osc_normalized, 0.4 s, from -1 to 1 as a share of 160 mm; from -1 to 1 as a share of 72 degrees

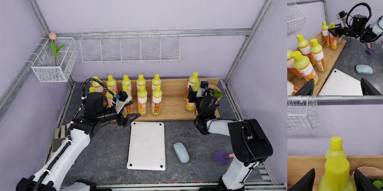R 502 -244 215, 100 1 1, 1 -100 -1, 66. L 303 93 291, 42 -86 -29, -90 -44 1, 76. Camera -118 55 898, 64 -1 -77, -1 -100 0

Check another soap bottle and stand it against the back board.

[-0.108, 0.005, 0.019, 0.002, -0.009, 0.001, -0.40, 0.000, 0.000, 0.000, 0.000, 0.000, 0.000, -0.64]
